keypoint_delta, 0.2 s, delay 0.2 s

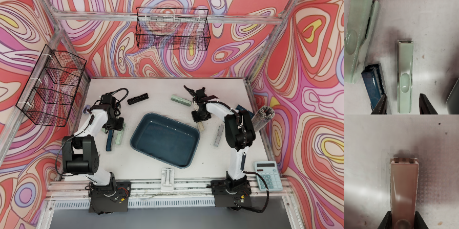R 188 954 547, -3 99 15, 96 -1 26, 25. L -280 901 461, 3 98 18, 100 -1 -9, 40. Camera 980, 2 85 52, 100 -3 0

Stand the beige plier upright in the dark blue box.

R497424496519501508488501492 L503505496492503495501501494
